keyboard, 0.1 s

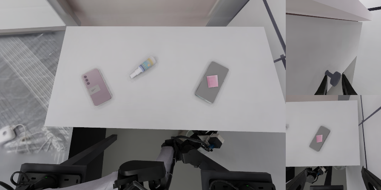R 363 85 40, 2 88 48, 100 0 -4, 92. L 330 505 -45, 80 -7 59, 59 0 -80, 23. Camera 553, -1 98 21, 100 1 0

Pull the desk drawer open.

L> s2 x19
